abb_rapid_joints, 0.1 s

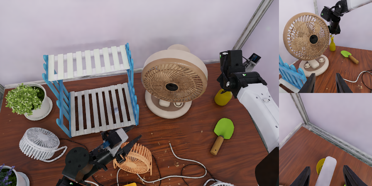R joints -6 121 108 -44 36 41, 510 -454 167, 38 -63 -68, -85 -53 1, 57. L joints -31 97 47 49 33 7, 356 -16 221, 44 -90 -2, -89 -43 -11, 35. Camera 161 12 807, 49 -10 -86, -19 -98 1
T_ROB_R: MoveAbsJ [-6.2,121.0,107.9,-44.2,35.8,41.2], vmax, fine, tool0;
T_ROB_R: g_MoveTo 56.6;
T_ROB_L: MoveAbsJ [-30.5,96.7,46.8,49.1,32.6,7.2], vmax, fine, tool0;
T_ROB_L: g_MoveTo 35.1;

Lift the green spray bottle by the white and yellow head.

T_ROB_R: MoveAbsJ [-6.9,121.1,106.7,-42.2,34.8,40.1], vmax, fine, tool0;
T_ROB_R: g_MoveTo 55.6;
T_ROB_L: MoveAbsJ [-30.5,96.6,46.8,49.0,32.6,7.2], vmax, fine, tool0;
T_ROB_L: g_MoveTo 35.6;
